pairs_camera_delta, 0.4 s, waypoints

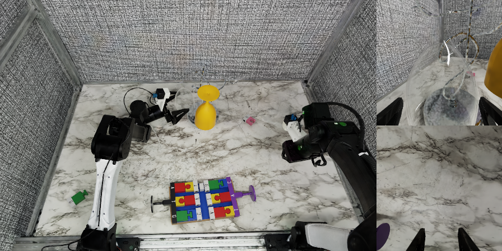R 346 99 782, -5 34 94, 98 -15 11, 40. L -28 -97 957, 91 -38 12, 39 77 -51, 93. Camera 844, 0 -57 -82

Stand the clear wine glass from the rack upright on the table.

R: position x=+0 y=+0 z=+0 grip=+1 | L: position x=+14 y=-5 z=+3 rotation rx=+0.1 ry=-0.1 rz=+0.1 grip=+1
